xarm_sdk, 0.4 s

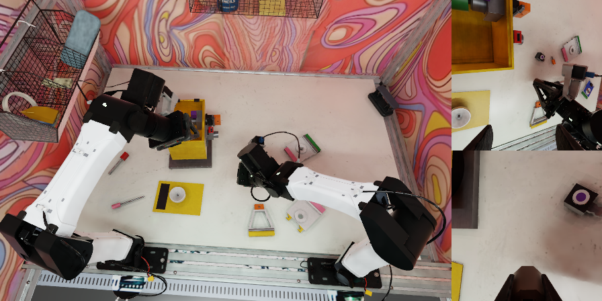R 270 -10 60, 45 34 -83, 10 -94 -33, 23. L 277 151 248, 30 -47 -83, 8 -85 52, 58. Camera -87 24 853, 48 3 -88, 6 -100 0
right.set_servo_cartesian([270.3, -10.2, 59.9, -158.1, -27.0, -4.5])
right.set_gripper_position(216)
left.set_servo_cartesian([277.2, 150.7, 248.0, 148.0, -12.7, 13.2])
left.set_gripper_position(540)

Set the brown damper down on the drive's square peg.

right.set_servo_cartesian([298.9, 10.3, 130.5, -127.9, -31.5, -21.3])
right.set_gripper_position(0)
left.set_servo_cartesian([282.2, 104.0, 256.1, 138.6, 8.4, 18.6])
left.set_gripper_position(537)
